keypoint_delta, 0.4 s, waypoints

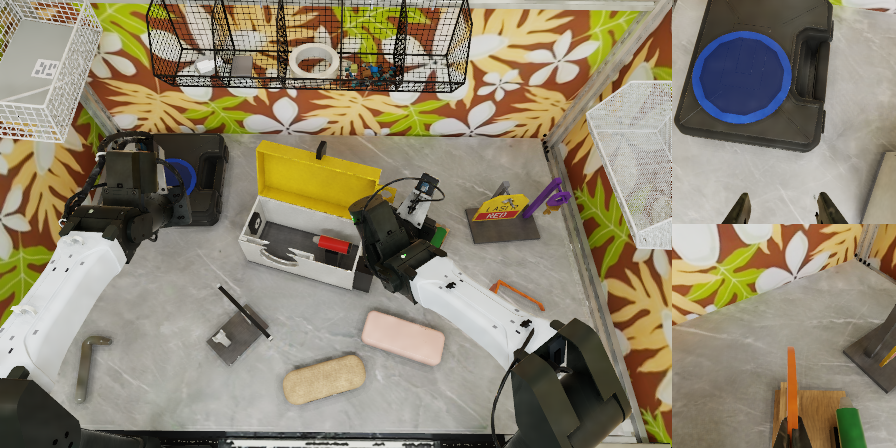R 165 672 379, 44 45 78, 86 3 -50, 5. L -304 656 380, -10 78 62, 99 0 16, 38. Camera 834, 1 89 46, 100 -1 0

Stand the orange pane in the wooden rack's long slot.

R499520499506501497497502502 L500500500496499499505499501
